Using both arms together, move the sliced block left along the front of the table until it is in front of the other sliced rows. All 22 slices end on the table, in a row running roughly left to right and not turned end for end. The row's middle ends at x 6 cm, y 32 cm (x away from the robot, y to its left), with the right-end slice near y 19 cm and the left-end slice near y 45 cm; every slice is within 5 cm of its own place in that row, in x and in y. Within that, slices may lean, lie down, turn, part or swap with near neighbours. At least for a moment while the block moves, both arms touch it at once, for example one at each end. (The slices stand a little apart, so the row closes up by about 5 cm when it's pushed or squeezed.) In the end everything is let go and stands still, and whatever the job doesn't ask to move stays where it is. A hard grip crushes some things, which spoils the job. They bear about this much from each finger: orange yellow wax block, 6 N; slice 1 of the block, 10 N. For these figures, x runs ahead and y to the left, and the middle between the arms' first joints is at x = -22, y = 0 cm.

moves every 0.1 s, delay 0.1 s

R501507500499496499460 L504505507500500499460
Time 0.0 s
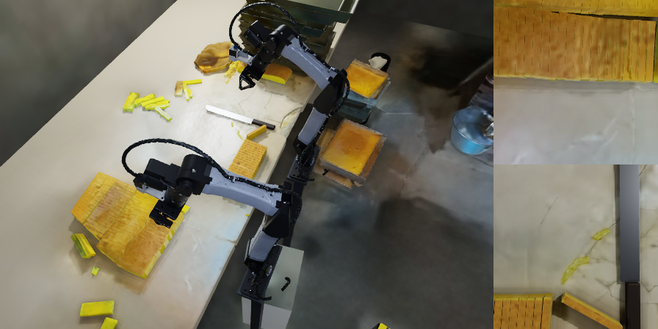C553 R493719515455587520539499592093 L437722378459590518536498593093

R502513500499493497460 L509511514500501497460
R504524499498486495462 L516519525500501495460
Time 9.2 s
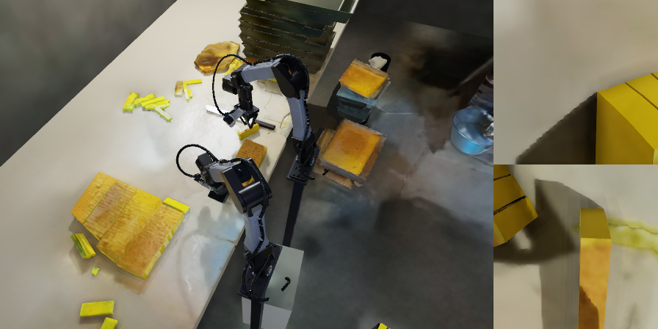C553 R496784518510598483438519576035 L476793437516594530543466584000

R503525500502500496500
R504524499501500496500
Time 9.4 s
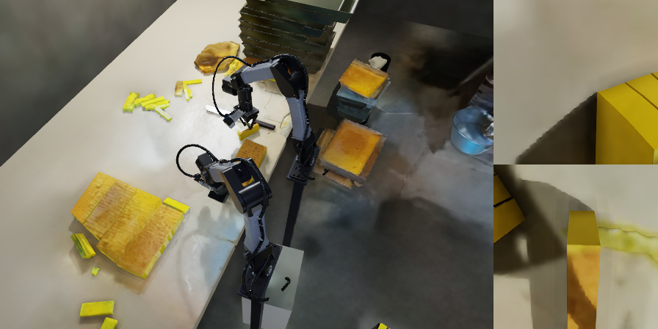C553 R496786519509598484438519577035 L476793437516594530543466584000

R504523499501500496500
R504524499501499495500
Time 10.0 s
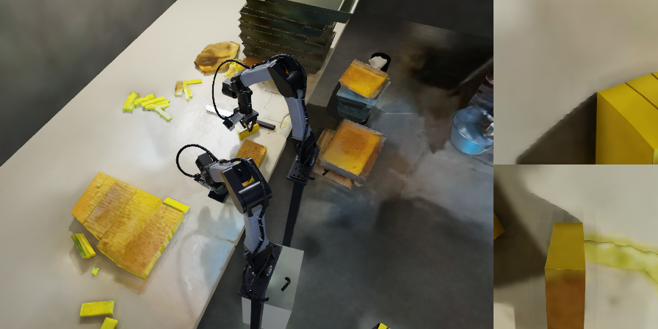C553 R496790519509598484438518577029 L476793437516594530543466584000

R506516497500500495487
R506515497500499495500
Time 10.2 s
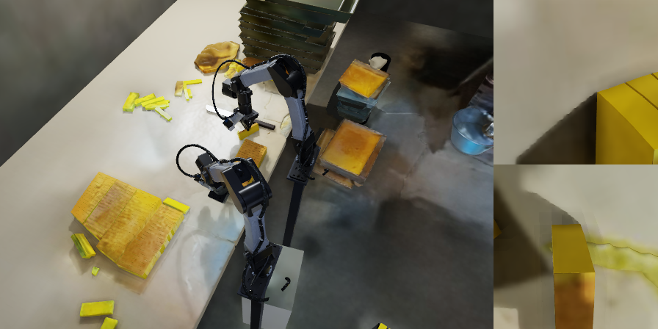C553 R496790519509598484439518577010 L476793437516594530543466584000

R506515497500499495500
R506515497500499495500
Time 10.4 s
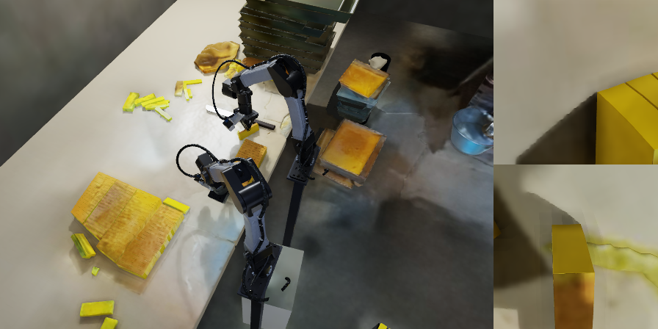C553 R496791519509598484439518577010 L476793437516594530543466584000

R506513497500500495500
R504509499501500497500
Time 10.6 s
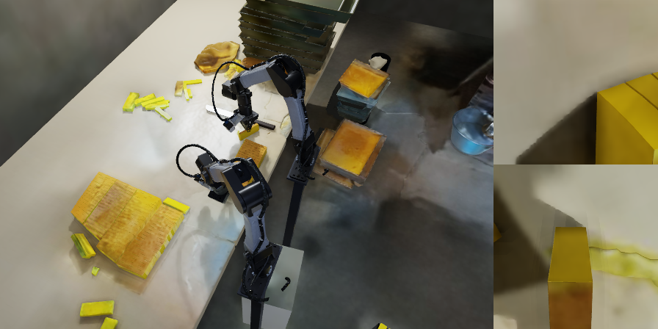C553 R496792519511598484439519577010 L476793437516594530543466584000

R503506499
R503504500
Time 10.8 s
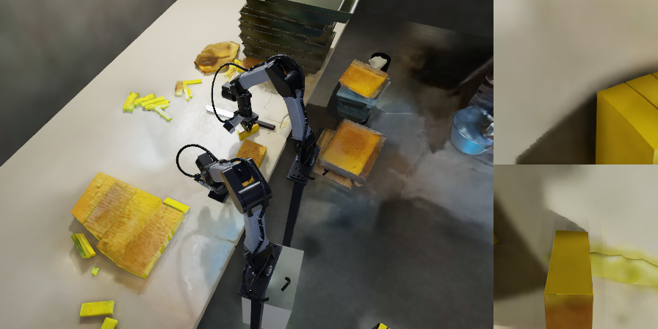C553 R497793519512598485439520577010 L476793437516594530543466584000

R502502500
hold
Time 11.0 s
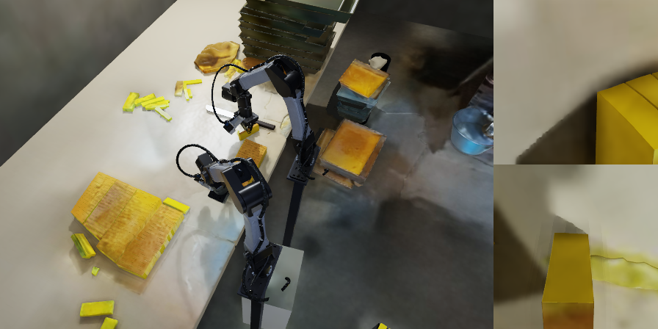C553 R497794518512598485439519577010 L476793437516594530543466584000

hold
hold
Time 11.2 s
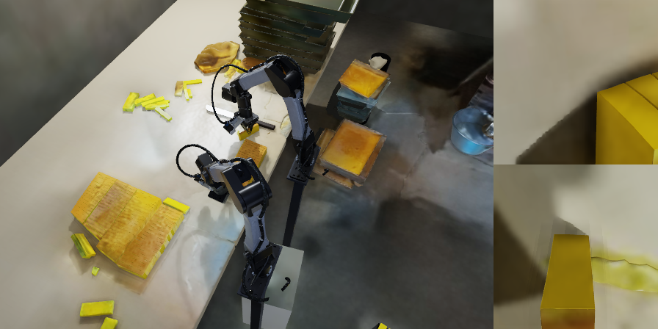C553 R497794518513598485439520577010 L476793437516594530543466584000

hold
R500498500
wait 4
R502495497500505500500
R505492494500510500500
R508489490500517500500 L500499500
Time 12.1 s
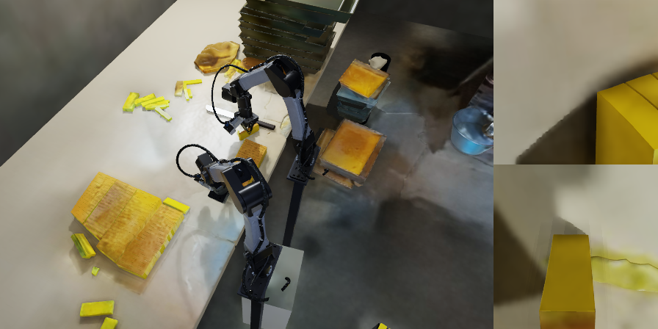C553 R497795518513598485440520578010 L476793437516594530543466584000

R510486487500523501500
R509487486499526502500
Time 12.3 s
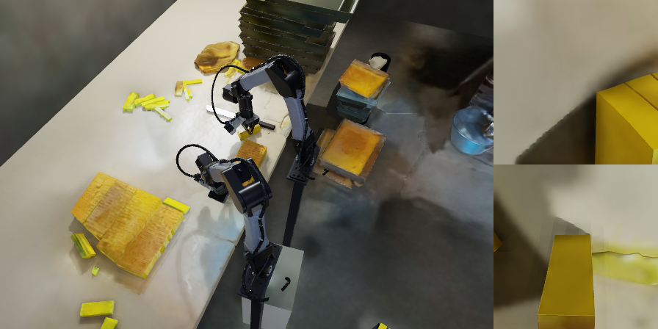C553 R499794517514598484446521582010 L476793437516594530543466584000

R507489486499528503500
R505491488499529503500
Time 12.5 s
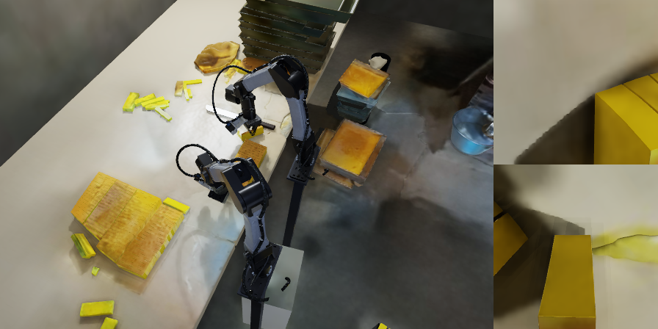C553 R502793514513598483456521587010 L476793437516594530543466584000

R503492488500529504500
R501492490501529505500
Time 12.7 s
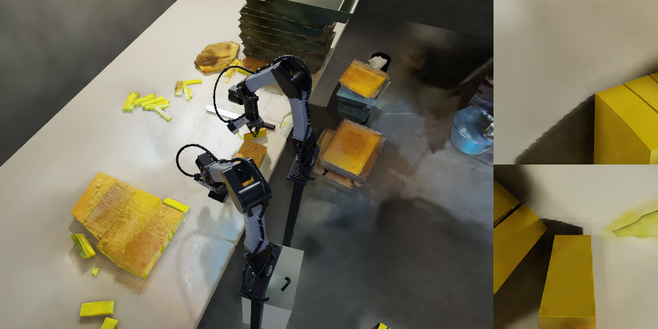C553 R504793512513597481468522592010 L476793437516594530543466584000

R500492491502530506500
R498492492502530507500
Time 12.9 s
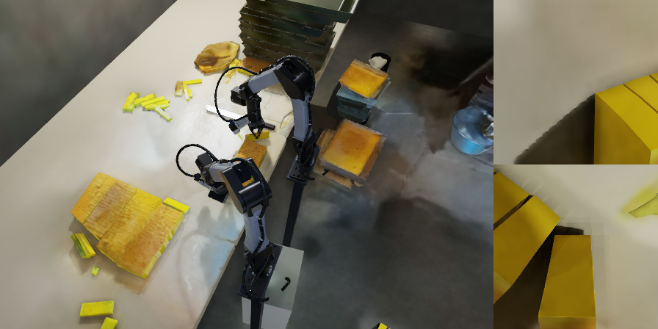C553 R506793510511597480480522595010 L476793437516594530543466584000

R498493492502530507500
R497495492502530507500
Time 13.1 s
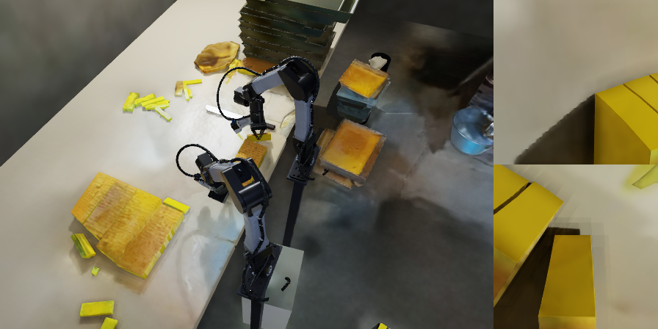C553 R508792508508598480493521598010 L476793437516594530543466584000

R497497492502530507500
R495498492502530507500
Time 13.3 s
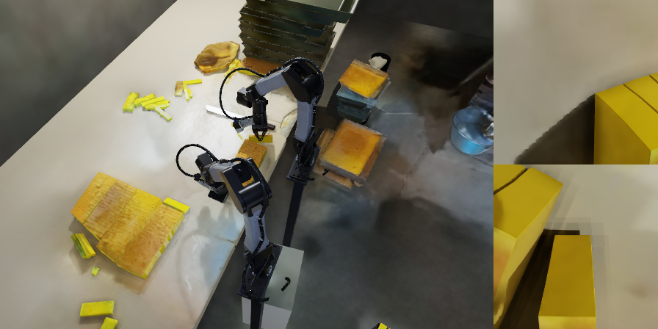C553 R510793505505598480506520598010 L476793437516594530543466584000

R494499493502530507500
R492499492502530507500
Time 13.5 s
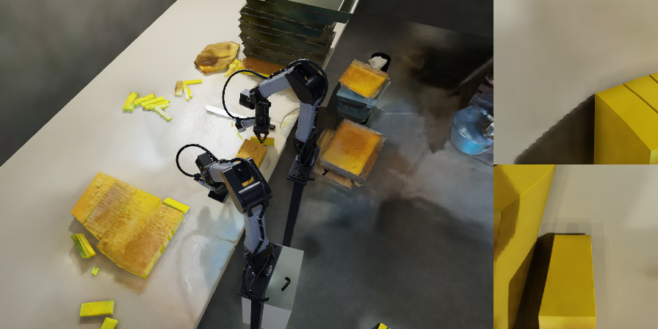C553 R512793503503598480519519596010 L476793437516594530543466584000

R491499492502530507500
R484497488502522507500
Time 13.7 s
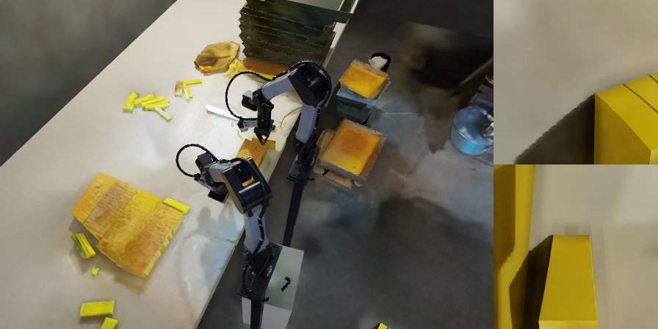C553 R513794501500598480532518593010 L476793437516594530543466584000

R479495484501514507500
R475494480500508506500
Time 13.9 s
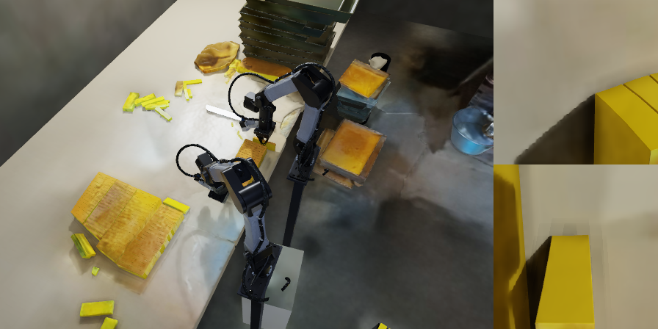C553 R512794499498598482541517589010 L476793437516594530543466584000

R474494479500506507500
R475493479500505507500
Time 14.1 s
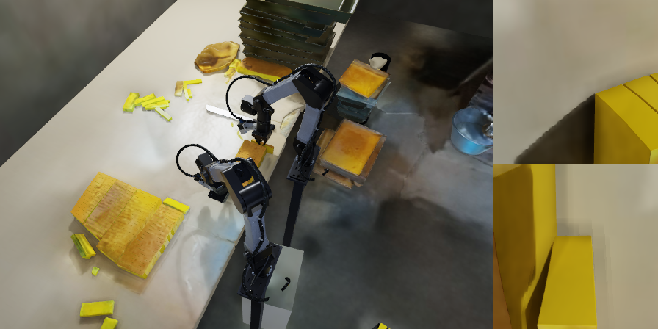C553 R510794496498598482543517589010 L476793437516594530543466584000

R474493478500504508500
R473493476499504508500
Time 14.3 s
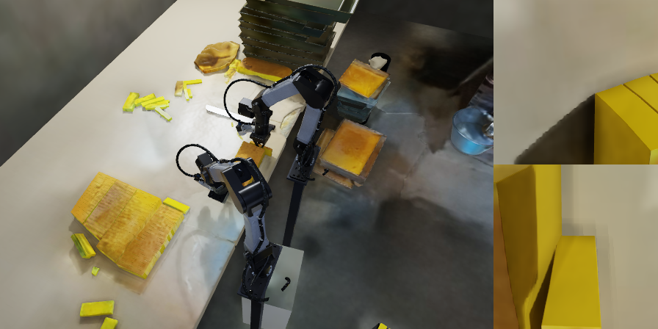C553 R509794493499599483544516588010 L476793437516594530543466584000

R472493475499504508500
R471492473498503509500
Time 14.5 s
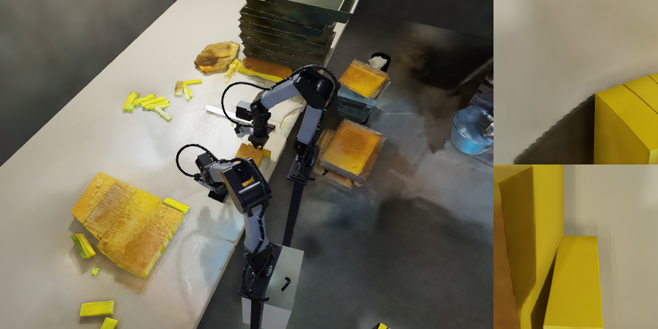C553 R507794490499599485545514588010 L476793437516594530543466584000

R470492471496503509500
R468492468495502510500 L498498496
